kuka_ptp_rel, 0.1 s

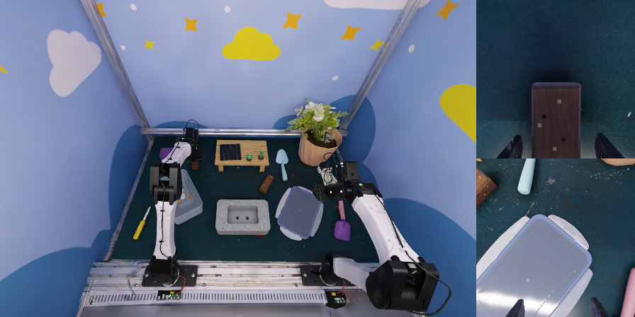R joints -4 67 56 -50 -7 -12, 287 -302 163, 49 8 -87, 17 -99 1, 48. L joints -3 138 116 -43 -5 -11, 562 282 31, 41 6 -91, 17 -99 1, 56. Camera -121 65 880, 63 -2 -78, -1 -100 2

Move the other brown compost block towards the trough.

R: GRIP(47.6)
L: PTP_REL {A1 -0.03, A2 -0.18, A3 -0.37, A4 0.46, A5 -0.16, A6 0.06}
L: GRIP(50.7)
